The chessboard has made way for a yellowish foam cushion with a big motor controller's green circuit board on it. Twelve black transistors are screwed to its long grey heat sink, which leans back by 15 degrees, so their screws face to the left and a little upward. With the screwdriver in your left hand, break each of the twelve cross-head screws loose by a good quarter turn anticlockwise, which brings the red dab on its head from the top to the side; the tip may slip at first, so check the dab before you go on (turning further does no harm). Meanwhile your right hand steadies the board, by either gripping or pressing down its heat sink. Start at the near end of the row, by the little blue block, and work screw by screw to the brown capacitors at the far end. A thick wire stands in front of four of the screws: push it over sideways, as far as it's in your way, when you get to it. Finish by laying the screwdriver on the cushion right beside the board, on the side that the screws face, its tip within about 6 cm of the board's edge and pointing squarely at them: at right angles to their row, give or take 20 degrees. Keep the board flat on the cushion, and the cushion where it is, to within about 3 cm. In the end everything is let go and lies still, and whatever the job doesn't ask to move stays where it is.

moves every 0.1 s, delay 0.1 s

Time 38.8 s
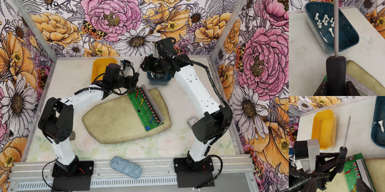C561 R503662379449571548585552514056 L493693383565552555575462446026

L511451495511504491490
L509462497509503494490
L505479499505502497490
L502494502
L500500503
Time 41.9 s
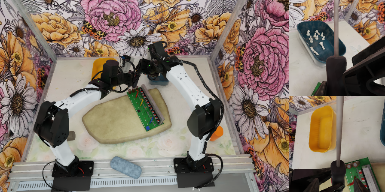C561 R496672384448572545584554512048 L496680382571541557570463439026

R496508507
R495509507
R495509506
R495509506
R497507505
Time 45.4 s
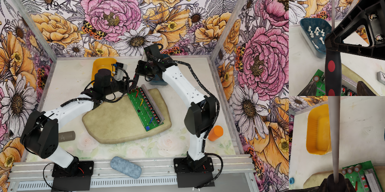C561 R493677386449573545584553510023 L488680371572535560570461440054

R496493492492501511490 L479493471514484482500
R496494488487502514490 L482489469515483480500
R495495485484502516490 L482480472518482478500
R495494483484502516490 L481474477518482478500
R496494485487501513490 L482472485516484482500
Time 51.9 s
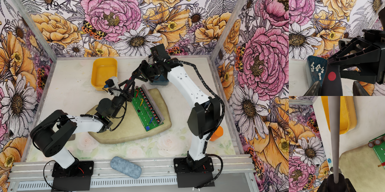C561 R488673375424562522559579481023 L487672365548483586572451451043

hold
hold
hold
hold
L500500500500500499460
L500500500500500499460
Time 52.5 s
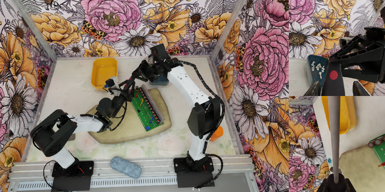C561 R488673375424562522559579481023 L487673366548484587572451451035

L502498498500501499475
L501498498500501499475
L501498498500501499474
R500500500501500500524 L500498499
R500500499501500500524 L501498498
R500500500501500500520 L500498498
L499498499
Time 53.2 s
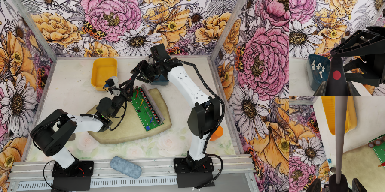C561 R488673375424561522558579481045 L487673366548485587572450452026

L499498499
L499498499
R507496496 L498498500
R514491494 L498498500
R526489487500497497500 L497502490501502503490
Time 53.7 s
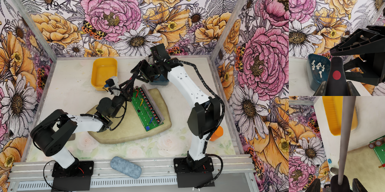C561 R488672376424561522559579482046 L487673366548485586572450451026

R536487480501495494500 L496506479502505506490
R535494477502491490500 L494510467503509511490
R526503475503487488500 L494507459505512513490
R517509477502486488500 L497504460505512512490
R515516478502486487500 L499507459505513513490
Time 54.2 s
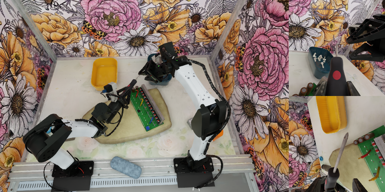C561 R499672372429567520567574489046 L484678357555490583572457446026

R517519480503486486500 L500513458504514515490
R516519483503488486500 L499516461503513515490
R517522482502488485500 L498517459503514516490
R518526481502487484500 L498519458503514516490
R518527481500488485500 L498520460503513516490
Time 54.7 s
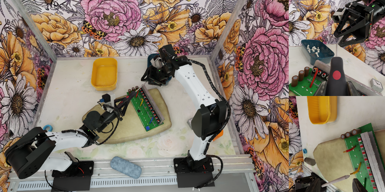C561 R503678368437576514577563506046 L483681342569497572568469434026

R519528480500488484500 L498522459502513517490
R519527480501488484500 L498525458502514518490
R517526480501488485500 L497525461501513517490
R517524479501488484500 L496528460501513518490
R517520479502488485500 L496531461500512518490
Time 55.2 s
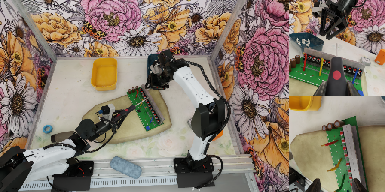C561 R508688364449585510585549521046 L482685326580506560560483422026

R517518480502488485500 L495532462500512518490
R514512482500492489500 L497528474499508515490
R512510484500493490500 L497527479499507514490
R511509484499494491500 L497526481499506513490
R511509484499494492500 L496522481500506511490
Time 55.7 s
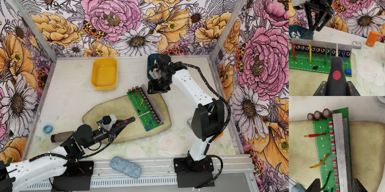C561 R512694361459591508587536533046 L481690315585517550552492415026

R510508485499495493500 L496518483500505510490
R510507486499496493500 L496517486500504509490
R508505487499497494500 L497517488499504508490
R507504488499497495500 L497515489499503507490
R507504489499497495500 L497514489500503507490
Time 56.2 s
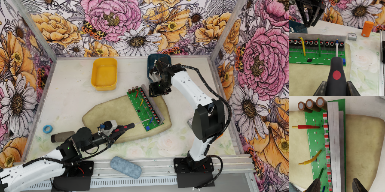C561 R514697359465593508587530539046 L480694309586523545547496412026

R507504489499497495500 L497513489500503506490
R506503489499498496500 L497512493500502506490
R505501489498499497500 L497511496500501505490
R504500490498500497500 L498510498500500504490
R504499491498500498500 L499507498
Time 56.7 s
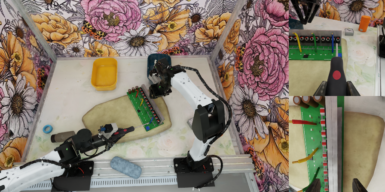C561 R515699358467594508587527542046 L480695306587527542544497410026

R504499491498500498500 L499506499
R504499491497501498500 L498506500
R504499491497501498500 L498505501
R503501492497501499500 L498503501
R502501494
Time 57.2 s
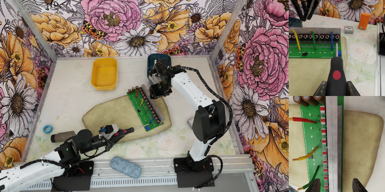C561 R516698357468595508587526542046 L479697306586528542544498410026

R501501497
hold
hold
hold
hold
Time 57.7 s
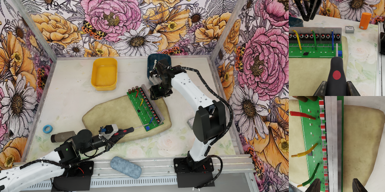C561 R516698356469595506587526542046 L479697306586528543545499411026

hold
R497505500 L502500500501501501490
R494510498500499500500 L503500500502501501490
R491517497500498500494 L505500500505502502490
R490521498501498500494 L507498501507502502490
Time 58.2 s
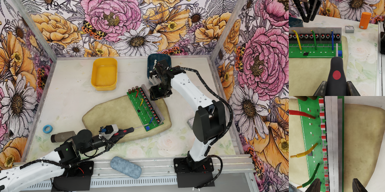C561 R516700355469595505587526542045 L479697306586529542544500410026

R491522501502499500494 L508496502509503502490
R493521503 L509492504510502501490
R495514505 L509489504511502500490
R497508506 L510486504512503499490
R498504507502500501493 L511484505513503499490
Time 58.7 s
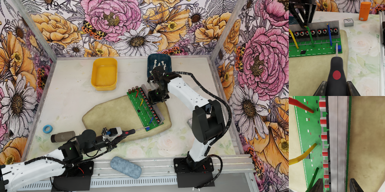C561 R513707352470595504587526543038 L481701305585534541540509409026

R498503505502500501493 L512484505513503499490
R499504504501500500466 L512482505513503499490
R500504503500500500469 L513480505513503498490
R499503501500500500486 L511479505510502497490
R499503501500500500485 L509478505507501496490
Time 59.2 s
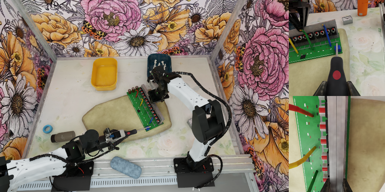C561 R513707354469595506587525543016 L483703306585535540535521409026

R499506501500500500485 L507478505505500495490
R498509500 L507479505504500494490
R498510500 L507480504504500494490
R497513500 L507480504504500494490
R496515500 L506482504503500495490
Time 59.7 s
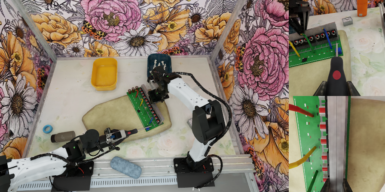C561 R513707354469595506587526543016 L484701306585533541534524409026

R496517500 L504487503502500497490
R496517500 L502494501
R497517500
R497517500 L499503500
R496516500 L499503500
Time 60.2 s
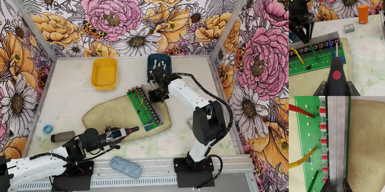C561 R513707354468594508586526543016 L485697307586528542535525410026

R497517500 L499503500
R497517500 L499503500
R497517500 L499503499
R497517500 L499503499
R496517500 L499503499
R497517500 L499503500
R497517500 L499503499
R497517500 L499503499
R497517500 L500503499
R497517500 L499503500
R497517500 L499503500
R497517500 L499502499
R497517500 L500502499
R496517500 L500503499
R497517500
R497517500
R497517500
R497517500
R497517500
R497517500
R497517500
R497517500
R497517500
R497517500
R497517500
R497517500 L503501501504501501490
R497517500 L506503502507502502490
R497517500 L508503503509502503490
R497517500 L509498504511502501490
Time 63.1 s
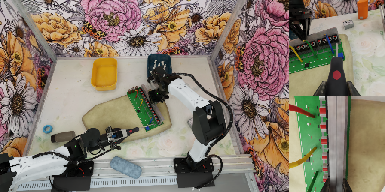C561 R513707354468594508586526543016 L486701307585532541533528410026

R497517500 L510493504512502500490
R497517500 L507490505510501498490
R497517500 L505488504522505504490
R497517500 L503486503535510509490
R497517500 L503488503545513515490
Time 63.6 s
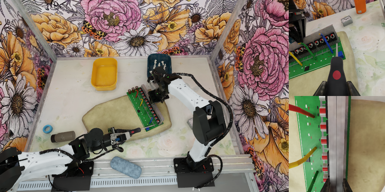C561 R513707354468594508586526543016 L488703308585533541526542413026

R497517500 L503489503551514517490
R497517500 L505490503545513515490
R497517500 L506491504539511513490
R497517500 L505492503526507508490
R497517500 L505490503517504503490
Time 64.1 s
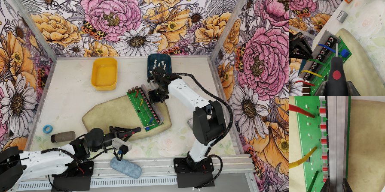C561 R513707354468594508586526543016 L488703308585533541498580441026

R497517500 L504487503510502499490
R497517500 L504487503506500497490
R497517500 L504488503504500497490
R497517500 L504488503503500496490
R497517500 L503489502502500497490
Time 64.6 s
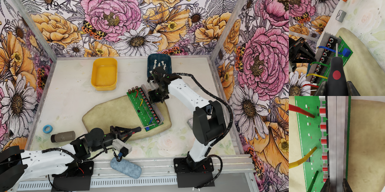C561 R513707354468594508586526543016 L488702309585532541493586449026

R497517500 L503491502501499497490
R497517500 L502493502
R497517500 L502493501
R497517500 L502495501
R497517500 L501497500
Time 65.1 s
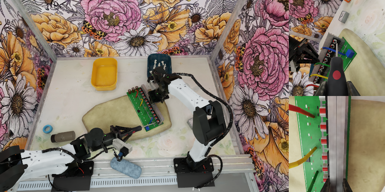C561 R513707354468594508586526543016 L489701309586529542495587450026

R497517500
R497517500
R497517500
R497517500 L502499502
R497517500 L505499503
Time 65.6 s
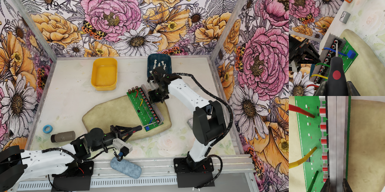C561 R513707354468594508586526543016 L489700309586529543496587450026

R497517500 L506499504
R497517500 L504502503
R497517500 L501502501
R497517500 L500502501
R497516500 L500502500
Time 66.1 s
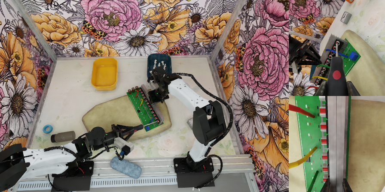C561 R513707354468594508586526543016 L491699310586528543496587450026

R497517500 L500502500
R497517500
R497517500
R497517500
R497517500
R497517500
R497517500 L502502501
R497517500 L504503502
R497517500 L506503503
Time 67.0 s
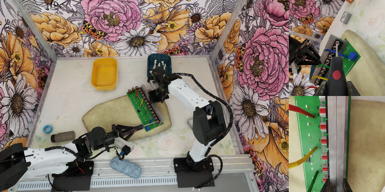C561 R513707354468594508586526543016 L491700310586529543496587450026

R497516500 L508502504
R497516500 L505502503493498497490
R496517499 L504501503486496494490
R496517499497501498490 L503501503466491486490
R496517498497501498490 L502501502449486478490
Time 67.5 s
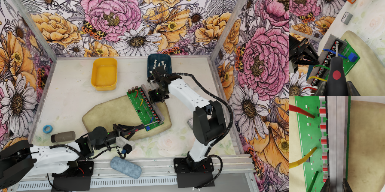C561 R513707354468594508586526544016 L492701311586528543501583444026

R496517498497501498490 L502501501436483472490
R496517498497501498490 L501501501429481469490
R496517498497501498490 L501501501426480467490
R496517498497501498490 L501501500424479467490
R496517498497501498490 L502502500423479467490
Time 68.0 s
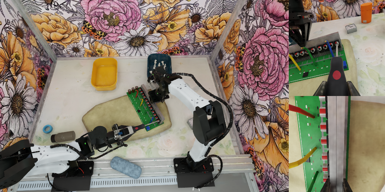C561 R513707354467594508586526544016 L493700311586527543539518410026

R496517498497501498490 L502502500423480466490
R496517498497501498490 L502502500423480466490
R496517498497501498490 L502502499423480466490
R496517498497501498490 L502502499424480466490
R496517498497501498490 L502502498424480466490
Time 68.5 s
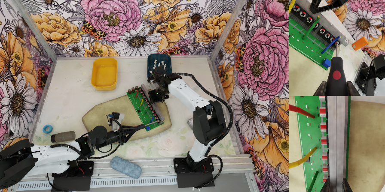C561 R513707354467594508586526544016 L493700312586527543548427451026

R496517498497501498490 L500501497445486476490
R496517498497501498490 L498501496466492485490
R496517498497501498490 L498501497483497493490
R496517498497501498490 L499501497492500497490
R496517498497501498490 L499501496496501499490
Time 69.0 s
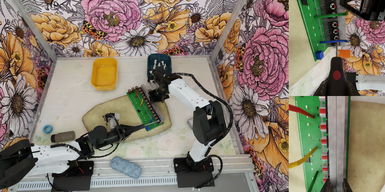C561 R513707354467594508586526544016 L492700312586528543529404504026

R496517498497501498490 L499500496
R496517498497501498490 L499501496
R496517498497501498490 L499501496
R496517498497501498490 L499501496
R496517498497500498490 L500501497
